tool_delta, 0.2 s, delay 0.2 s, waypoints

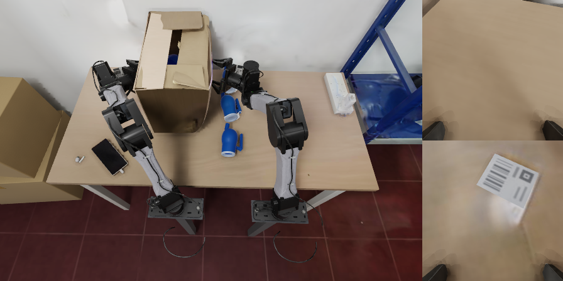R -4 722 702, -82 9 56, -11 94 -32, 92. L -282 729 704, 60 28 75, 1 -94 34, 92. Camera 922, -1 89 46, 100 1 0

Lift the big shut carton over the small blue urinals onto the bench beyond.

R385392466504483492500 L395619462494488505500
